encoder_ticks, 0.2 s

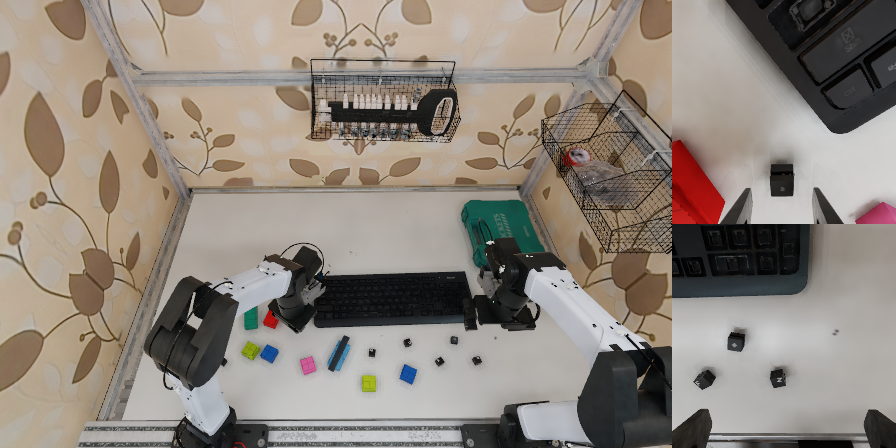R joints 5 80 57 -68 0 5, 219 -288 104, -1 0 -100, 0 -100 0, 94. L joints -29 101 60 -49 0 8, 258 164 32, 0 0 -100, -59 -80 0, 36. Camera -123 52 905, 63 1 -78, 0 -100 -1
2103,2954,2694,1280,2053,2107,94,1722,3195,2734,1487,2047,2133,36

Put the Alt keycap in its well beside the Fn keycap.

2103,2954,2694,1280,2053,2107,94,1723,3214,2735,1488,2045,2134,36
